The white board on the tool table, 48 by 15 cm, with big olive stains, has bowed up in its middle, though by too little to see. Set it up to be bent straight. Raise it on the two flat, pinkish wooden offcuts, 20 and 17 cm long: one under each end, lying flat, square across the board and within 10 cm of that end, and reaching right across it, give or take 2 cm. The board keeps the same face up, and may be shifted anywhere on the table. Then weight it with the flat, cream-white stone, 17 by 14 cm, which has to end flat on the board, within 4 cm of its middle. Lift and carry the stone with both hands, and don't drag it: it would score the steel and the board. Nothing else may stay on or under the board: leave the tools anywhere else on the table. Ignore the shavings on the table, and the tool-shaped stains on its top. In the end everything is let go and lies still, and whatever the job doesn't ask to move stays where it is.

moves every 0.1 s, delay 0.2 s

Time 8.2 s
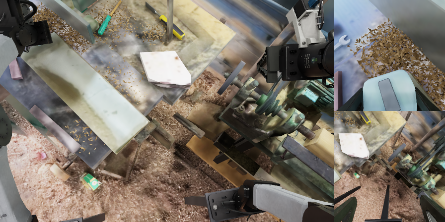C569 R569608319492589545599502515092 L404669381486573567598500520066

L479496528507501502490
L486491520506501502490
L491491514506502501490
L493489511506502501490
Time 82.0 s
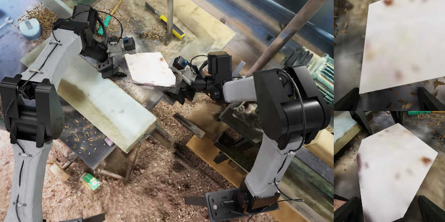C569 R515681345421552531537501593087 L478680359561578511512505401084

L498498501
L498498501
L498498501
L497499501
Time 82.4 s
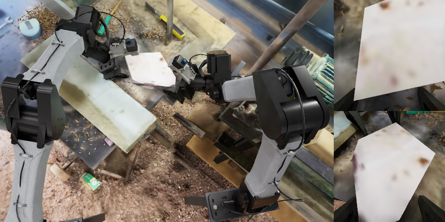C569 R515681346422553532538500592087 L479681358562578511511504401084

L498498501
L498498501
L498499501
L498498502
L499498502
L499499502
R499499498500499501485 L501498503501500500487
R498499497500499501485 L503497504501500500487
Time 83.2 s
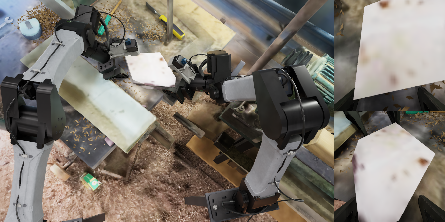C569 R515681346422553532538500592087 L479681358561578511512504401083

R492494498501497502493 L516495497499503497493
R487489501504496503500 L531493488497506492500
R484485502505495504500 L541492484497508489500
R482483501506494505500 L547492479495510487500
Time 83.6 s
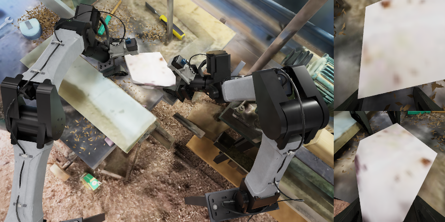C569 R514681345421553531537501593073 L479680358560579512512506401071

R479479501507493506500 L554491472493512485500
R479480501507493506500 L552490474494511485500
R480480501507493506500 L551490475494511485500
R478473502509492507487 L548484479496510485486
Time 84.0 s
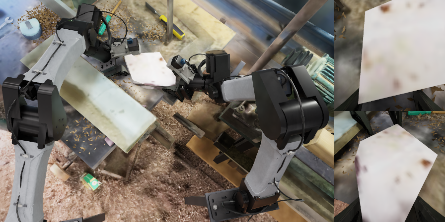C569 R514681345421553531537500593073 L480680358560579512511506401070

R477465503510491509487 L545477484498510485486
R477456502512489511488 L543467486499509484491
R475445501513488513490 L543456489501508482500
R476436496514487514490 L542447486502507481492
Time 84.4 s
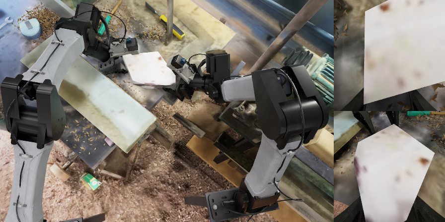C569 R514680346421552532537499593071 L479680359559580513511507401059

R476427491514485516490 L539437482502505480492
R476427491514485516490 L541439481501506480495
R478433491513486515490 L544445484501507480500
R478434483512485515490 L544448476499506479500
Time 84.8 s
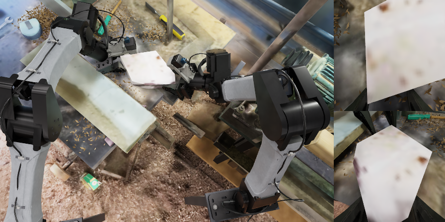C569 R514678346420550532536498593069 L477676358558580514513508401053

R477432474511483515490 L542448465497504478500
R477434475510483515490 L543450467497505479500
R475430471511482516490 L540446464497504479500
R473431465511480516490 L538448458497503478500
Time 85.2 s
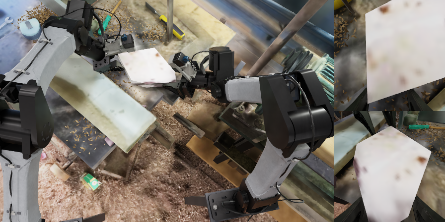C569 R513672344417547530533498594069 L476670355558579518517510402053

R474438466510481515490 L540456461496504479500
R470441463510480514490 L534460459496503479500
R466444459510478513490 L529464457496501480500
R468448462508479513490 L532469460494503480500
